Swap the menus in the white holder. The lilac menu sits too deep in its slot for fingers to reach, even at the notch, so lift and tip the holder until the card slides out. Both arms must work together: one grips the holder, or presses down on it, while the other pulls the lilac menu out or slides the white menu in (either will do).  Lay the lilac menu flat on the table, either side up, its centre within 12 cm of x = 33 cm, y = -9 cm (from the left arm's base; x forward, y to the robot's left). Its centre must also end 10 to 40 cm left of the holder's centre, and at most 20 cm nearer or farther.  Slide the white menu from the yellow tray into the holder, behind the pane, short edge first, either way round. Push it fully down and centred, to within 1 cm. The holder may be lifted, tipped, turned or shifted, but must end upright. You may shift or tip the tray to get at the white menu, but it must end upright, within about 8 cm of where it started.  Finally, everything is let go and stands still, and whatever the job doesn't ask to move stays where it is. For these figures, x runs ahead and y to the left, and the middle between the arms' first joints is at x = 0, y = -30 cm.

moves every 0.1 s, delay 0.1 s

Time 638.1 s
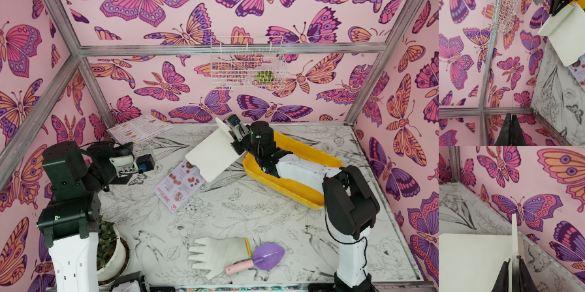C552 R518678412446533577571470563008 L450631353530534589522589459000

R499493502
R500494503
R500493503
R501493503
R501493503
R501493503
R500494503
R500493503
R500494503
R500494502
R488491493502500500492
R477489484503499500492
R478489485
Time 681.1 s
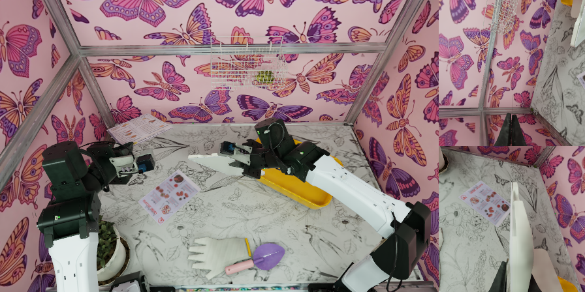C552 R514661365433566534513466593012 L450631353530534589522589459000

R495476505507500507490
R496477505508500506490
R496477505508500506490
R496476505508500506490
R495476505507500506490
R496477505507500506490
R496476505507500506490
R496476505507500506490
R496477505507500506490
R496477505507500506490
R500500500500500500490
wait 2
R499497502
R498495503
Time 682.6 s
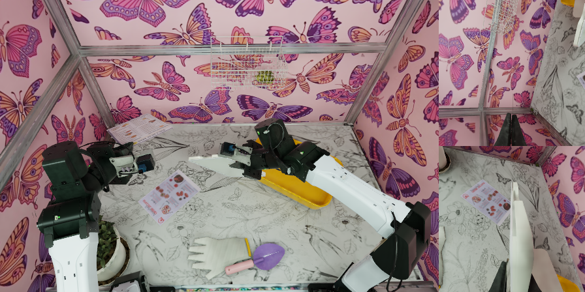C552 R514662364434567532512467594012 L450631353530534589522589459000

R497495503
R498495503
R493497514507497504490
R488499526511494506490
R484501537516492508490
R482502542520490510490
R483499540522489510490
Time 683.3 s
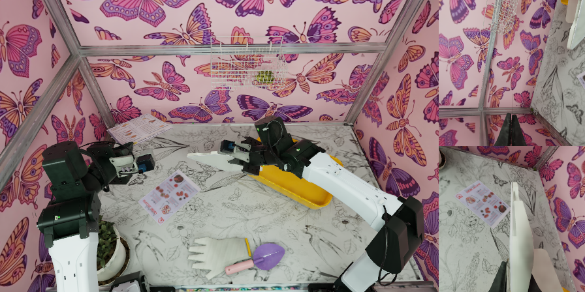C552 R513664370431564533509462592012 L450631353530534589522589459000

R483494537523488511490
R484489535525488511490
R485488534526487511490
R488490531526488510490
R491490530526488510490
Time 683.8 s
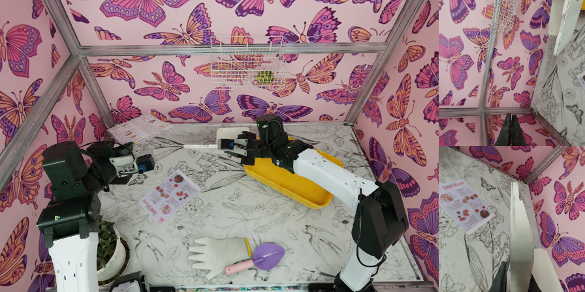C552 R510668384422552536503445584012 L450631353530534589522589459000

R494494528527489509490
R496495528528489509490
R497495523526490508490 L510507491500504500500
R497494519524490507490 L521513482500508500500
R498493516523491507490 L530519474500512500500
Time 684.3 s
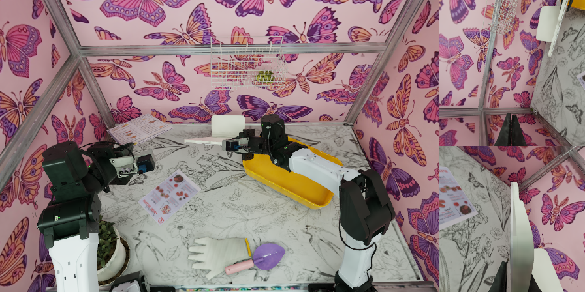C552 R511674394416540538498429571012 L451632352530534589521589459000

R497489510519493506490 L526513478501511500500
R499492509519493506490 L526515479500512500500
R501496510519493505490 L528518479499513500500
R503501512521493505490 L533525476498515500500
R502500510518494504490 L525519481498511500500
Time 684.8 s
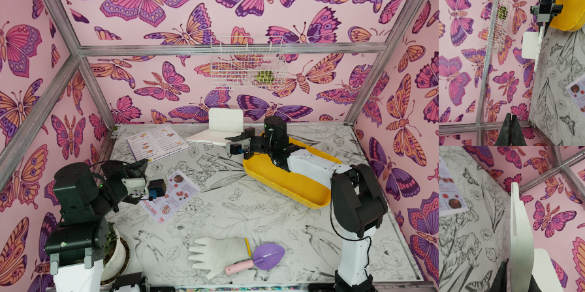C552 R512676398412531537496419559012 L462637342543531585515590459000

R504501509518494503490 L527518484497512501500
R505500508520494504490 L530520487495513501500
R504498507520494504490 L529522489494512501500
R508504508522493504490 L528523497492512502500
R511508509524493503490 L530522505489512502500
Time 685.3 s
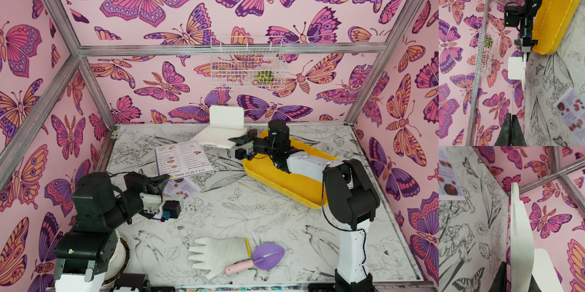C552 R515683402410525536494412548012 L474643336559534573505589454000

R508504506522494503490 L523519508490509502500
R510505505523494503490 L523518513489508502500
R509503503524493503490 L520510513491506501500
R507499501522493503490 L517503510494506501500
R504495499517495503490 L515500511495505500500
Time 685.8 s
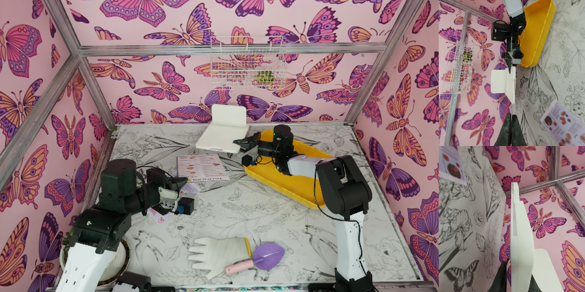C552 R520690405408519534493406532012 L485651339567546558495581441000

R501491497513497502490 L512499511497503500500
R498488496511498502490 L511496507498503500500
R497489496509498502490 L510494507499503500500
R498491497508498502490 L508493508499502499500
R498491497507499502490 L507495507
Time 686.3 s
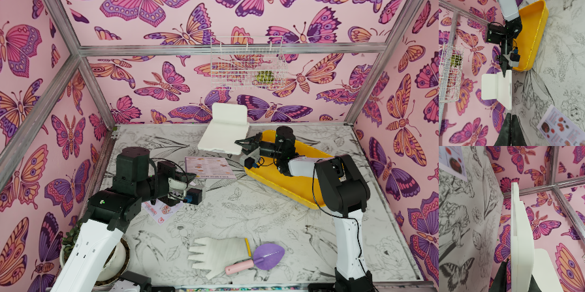C552 R521691405407516533493404525012 L489654344569551551491576436000

R498491497507499502490 L507496505499502500500
R498492498507499502490 L507494505
R498492498506499502490 L506493504
R498493498506499502490 L504495503
R498493498506499501490 L503494503500501499500
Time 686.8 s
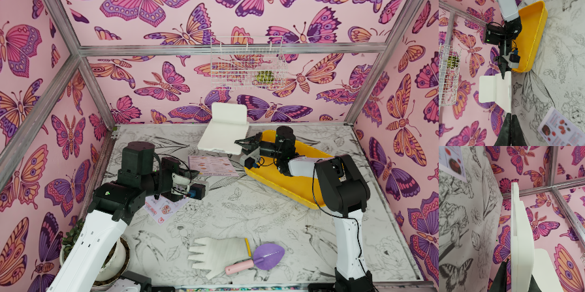C552 R521690404407515533493403524012 L491654346569553549490574434000

R498493498506499501490 L503494504
R498493498506500501490 L503494504
R498493498506500502490 L503495503
R498493498506500502490 L504494502
R499493498506500502490 L504493503
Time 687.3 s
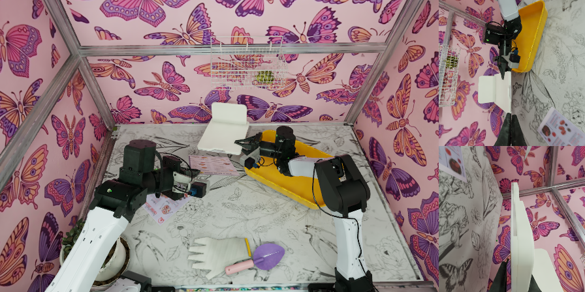C552 R521690404407515533493403524012 L491654347569554548489574433000

R499493498505500501490 L504493502
R498493498505500501490 L503492502
R498493498505500501490 L503493501
R498494498505500501490 L503493501
R499494499505500501490 L503493501
R499494498505500501490 L502493501
R499493498505500501490 L502493502
R498493498505500501490 L502493501
R498494498505500501490 L502493501
R498493498505500501490 L502493501
R499494498505500501490 L502493501
R499493498505500501490 L502493501
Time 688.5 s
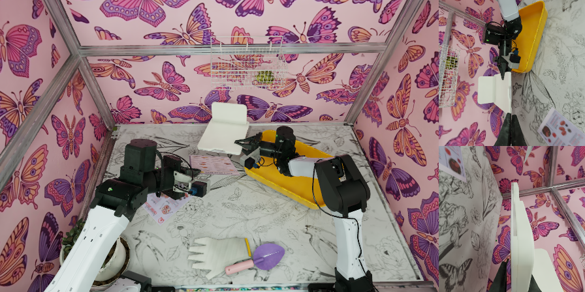C552 R521690404407515533493403524012 L491654347569554548489574433000

R499493498505500501490 L502495501
R498493498505500501490 L502497501
R498494498505500501490 L502499500
R498494498505500501490
R499493498505500501490
R499493498505500501490
R499494498505500501490
R498494498505500501490
R498494498505500501490
R498494498505500501490
R499494499505500501490
R499493498505500501490
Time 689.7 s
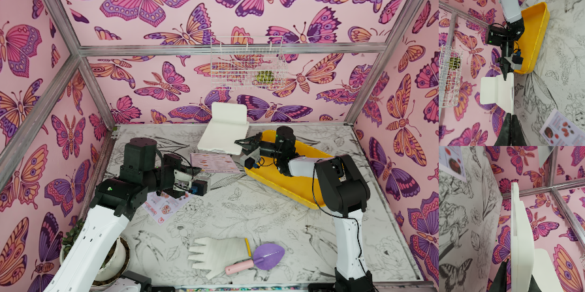C552 R521690404407515533493403523012 L492653348570552549490575434000

R499493499505500501490
R499493499505500501490
R499493499505500502490
R499493499505500502490
R499493499505500501490
R499494499504500501490
R499494499504500501490
R499494499504500501490
R499494499504500501490
R499494499504500501490
R499494499504500501490
R500495500504500501490
R500495500503500501490
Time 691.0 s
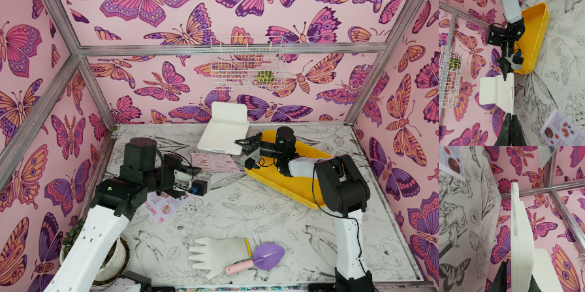C552 R521690404407514533493403522012 L492653347570552549490575434000

R500496500
R500497500
R500498500
hold
R499498499
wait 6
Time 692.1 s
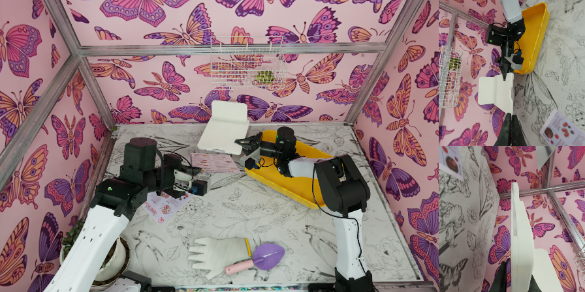C552 R521689404406512533494402520012 L492653347570552549490575434000

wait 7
R500500500 L501500502499500501500
R500501501 L502501504
R500502501 L502502505498501501500
R500503501 L501504505
R500504501499500500490 L501504505
R499505501 L501503504
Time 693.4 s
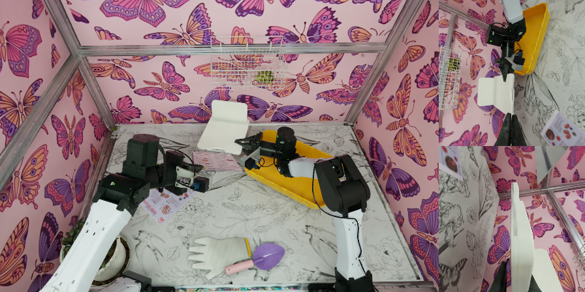C552 R521689404406512533494402519012 L493653349570553547489574433000

R499505501 L501503505498500501500
R500505501 L502501506
R500505501 L501501504
R499505501 L500502501
R499505501 L500502499
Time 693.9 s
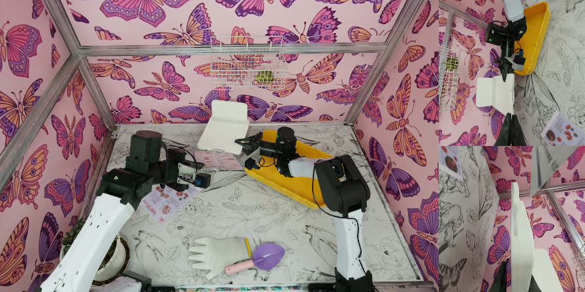C552 R521689404406512533494402519012 L494653351570554547489573432000

R499505501 L499502499
R499505501 L499502499
R499505501 L499502499
R500505501 L499502499
R499505501 L499502499
R499505501 L499502499
R500505501 L499502499
R500505501 L499502499
R500504501 L499502499
R499504501 L499502499
R499504501 L499502499
R500504501
R500504501 L499502499
R499504501 L499502499
R499504501
R499504501
R500504501
R499504501
R500503501
R500503501
R500502501
R500502501
R500502501
R500502501
R500502501
hold
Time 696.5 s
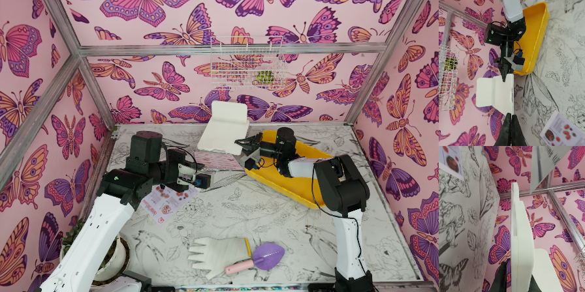C552 R521690404406512533494402519012 L494653351570555546489572432000

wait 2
R500498501
R500498501
R500498501
R500498500
R500498501
R500498500
R500498500
R500498501
R500498501
R500498501
R500498500
R500498501
R500498500
R500498501
R500498501
R500498501
R499498499498499501490
R498498497496498501490
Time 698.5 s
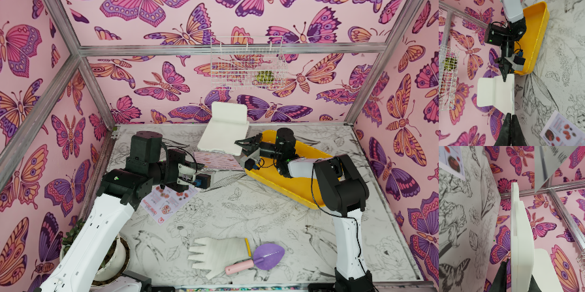C552 R521690404407513533494402520012 L494654351570555546489572432000

R498497496495497502490
R498497494494496502490
R497497493493496502490
R498498493492496503490
R498498493493496502490
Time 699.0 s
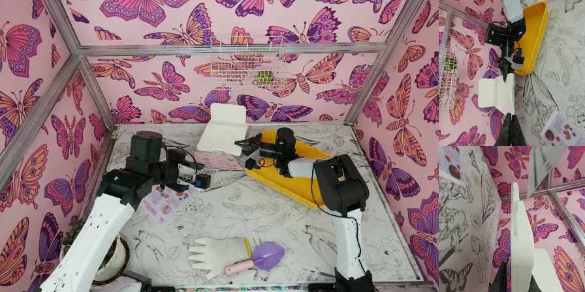C552 R520690403405512530496404526012 L494654351570555546488572432000

R497498493495496502490
R498498493496496501490
R498498493496495501490
R498498492497495501490
R498498492497495501490
